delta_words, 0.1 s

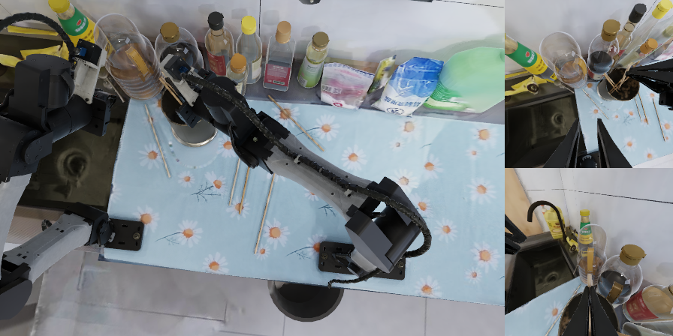R -158 779 329, -75 31 59, 62 0 79, 3. L -271 736 280, 22 80 56, 93 -1 -36, 24. Camera 1021, 0 98 20, 100 0 0

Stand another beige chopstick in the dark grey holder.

R right 3 down 26 near 4 tipaway 1 tipleft 1 close 3
